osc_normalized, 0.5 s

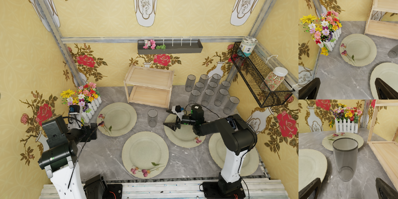R 371 -46 111, 27 95 -18, 96 -28 1, 90. L 207 343 315, 79 3 -62, 2 -100 -1, 89. Camera -125 61 887, 64 0 -77, -2 -100 -1

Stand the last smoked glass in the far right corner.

[0.003, 0.021, -0.005, 0.009, 0.000, 0.001, -1.00, -0.009, 0.012, 0.010, -0.008, -0.002, 0.002, -0.99]
